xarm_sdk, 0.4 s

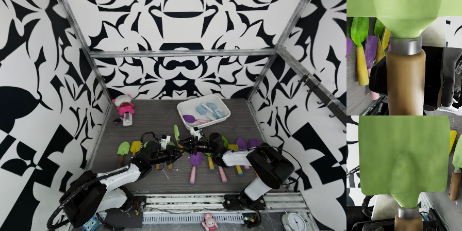R 253 20 170, 17 98 -8, 0 -8 -100, 39. L 211 12 167, 31 -92 -23, 8 -21 97, 23. Camera -120 64 884, 63 -1 -78, -1 -100 0
right.set_servo_cartesian([252.8, 19.6, 169.5, -94.5, -0.8, -9.8])
right.set_gripper_position(345)
left.set_servo_cartesian([211.2, 12.0, 167.5, 103.0, 0.4, 18.9])
left.set_gripper_position(202)

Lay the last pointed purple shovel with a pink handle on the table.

right.set_servo_cartesian([252.7, -2.6, 171.4, -94.8, -1.4, -9.8])
right.set_gripper_position(357)
left.set_servo_cartesian([210.9, 14.6, 167.9, 103.2, 0.3, 18.8])
left.set_gripper_position(0)
